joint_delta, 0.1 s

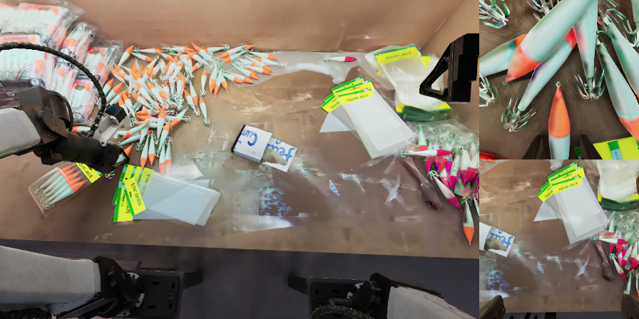R joints -12 77 97 -84 -5 -11, 272 -274 311, 45 -1 -89, 0 -100 1, 93. L joints 26 96 48 -30 15 47, 295 322 18, 29 -15 -94, -40 -91 2, 31. Camera 56 -1 549, 42 4 -91, 4 -100 -2

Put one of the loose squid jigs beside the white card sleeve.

L495503500510492489499
